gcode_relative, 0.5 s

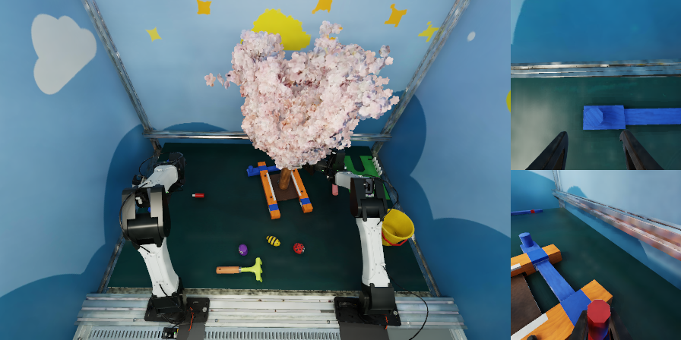R 623 -153 49, 49 85 -20, 87 -50 0, 17. L 372 467 84, 0 71 -71, 100 1 1, 46. Camera -126 62 870, 64 0 -77, 1 -100 1

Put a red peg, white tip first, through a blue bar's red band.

T1 G91 G1 X0.1 Y0.6 Z-1.9 A0.1 B-0.1 C0.3 S0.0
T2 G91 G1 X0.0 Y0.0 Z0.0 A0.0 B0.0 C0.0 S47.2
